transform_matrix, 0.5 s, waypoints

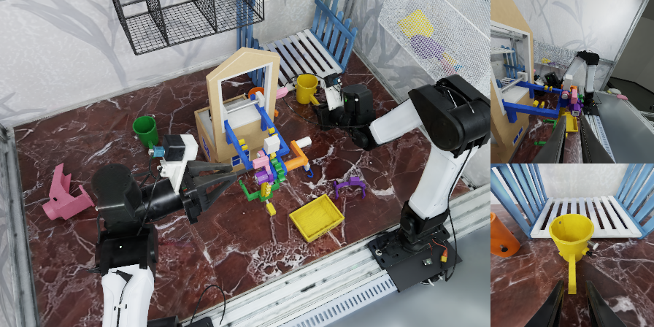R 434 -296 41, 86 3 -50, 4 -100 1, 32. L 185 89 319, 2 -100 -1, -98 -2 22, 20. Camera -105 181 857, 47 -21 -86, -40 -92 0
right matrix: 0.502 0.036 0.864 0.434 0.024 -0.999 0.028 -0.296 0.865 0.007 -0.502 0.041; gripper: 0.032
left matrix: 0.221 -0.975 0.016 0.185 -0.009 -0.018 -1.000 0.089 0.975 0.220 -0.013 0.319; gripper: 0.020

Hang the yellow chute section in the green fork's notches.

right matrix: 0.509 0.051 0.859 0.434 0.021 -0.999 0.047 -0.294 0.861 -0.006 -0.509 0.042; gripper: 0.021
left matrix: 0.221 -0.975 0.022 0.185 -0.008 -0.025 -1.000 0.090 0.975 0.221 -0.014 0.319
